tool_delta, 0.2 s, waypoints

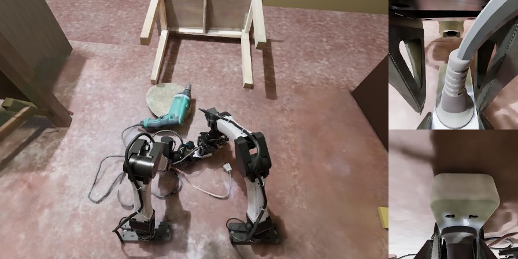R 36 899 463, -44 88 -16, 33 0 -94, 44. L 19 924 453, 89 36 28, 31 -1 -95, 44. Camera 943, 0 84 55, 100 -1 0

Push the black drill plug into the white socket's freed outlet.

R503506507498500502495 L500500500500500500456
